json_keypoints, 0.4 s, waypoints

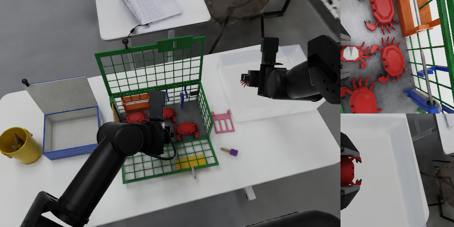R 619 -365 99, 60 -16 -78, -28 -96 -2, 43. L 501 10 61, 42 -14 -90, -29 -96 1, 46. Camera 153 62 863, 46 -11 -88, -24 -97 0
{"right": {"points": [547.5, -345.7, 193.3, 628.2, -334.5, 99.9, 610.8, -394.6, 98.6]}, "left": {"points": [451.1, 27.2, 168.9, 491.8, -21.4, 61.8, 511.0, 41.8, 60.8]}}

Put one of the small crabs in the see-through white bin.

{"right": {"points": [544.9, -346.6, 127.4, 623.8, -339.8, 32.7, 607.6, -395.2, 32.9]}, "left": {"points": [451.8, 30.1, 168.0, 492.9, -17.5, 60.5, 512.2, 46.1, 60.3]}}
